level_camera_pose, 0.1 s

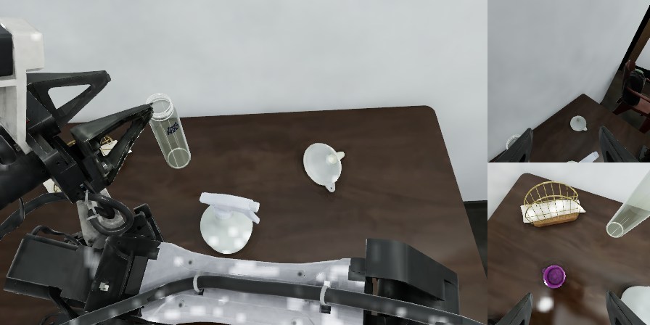R -197 559 164, -29 73 61, 91 1 42, 69. L -123 301 211, 70 14 70, 71 -14 -69, 65. Camera 720, -1 90 43, 100 1 0
R451640291471573561591501542069 L469575303570514570571486431065

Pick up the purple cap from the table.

R445649294467579552582497557070 L469575303571513570571480432066
